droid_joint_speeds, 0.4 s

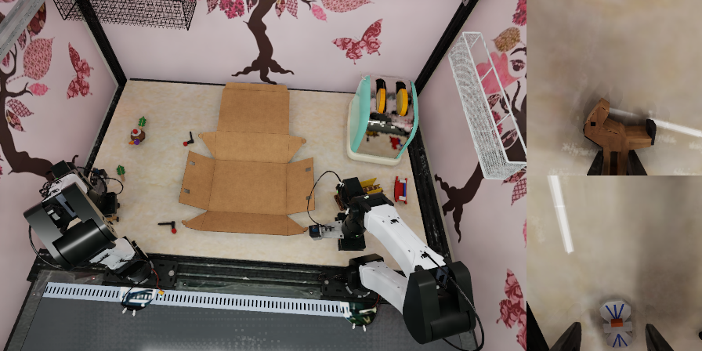R joints 16 58 29 -60 0 -77, 120 -272 30, 0 0 -100, 100 5 0, 49. L joints 45 78 36 -40 5 30, 169 448 15, 16 3 -99, 22 -97 0, 17. Camera -184 -35 915, 50 1 -87, 6 -100 2

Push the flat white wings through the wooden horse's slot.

[0.00, 0.04, -0.09, 0.12, 0.00, 0.00, 0.47, 0.00, 0.00, 0.00, 0.00, 0.00, 0.00, 0.90]
